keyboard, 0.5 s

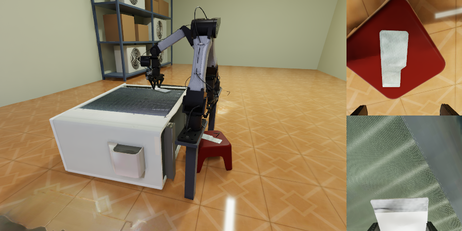R -118 308 1252, -1 100 1, 73 0 69, 44. L 192 371 919, 7 100 4, 50 -7 86, 73. Camera 664, 0 39 92, 100 0 0

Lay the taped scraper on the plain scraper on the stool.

R> d14 r24 s22 k2 q14 j8 x11 L> a18 r16 w3 i4 q5 l5
